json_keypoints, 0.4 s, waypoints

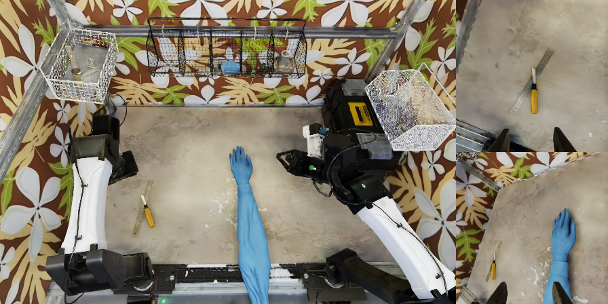R 284 -130 290, 63 58 -52, 20 -77 -61, 38. L 258 352 238, 25 13 -96, 42 -91 -1, 39. Camera -118 50 943, 54 -2 -84, -1 -100 1
{"right": {"points": [208.2, -199.0, 352.1, 278.1, -107.4, 307.6, 290.0, -152.4, 272.2]}, "left": {"points": [228.5, 336.5, 353.5, 270.8, 325.2, 238.0, 246.1, 378.8, 238.8]}}

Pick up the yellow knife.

{"right": {"points": [208.2, -199.0, 352.3, 278.0, -107.0, 308.1, 290.2, -152.8, 272.1]}, "left": {"points": [218.8, 343.6, 216.3, 231.5, 318.4, 95.9, 205.0, 372.2, 96.7]}}
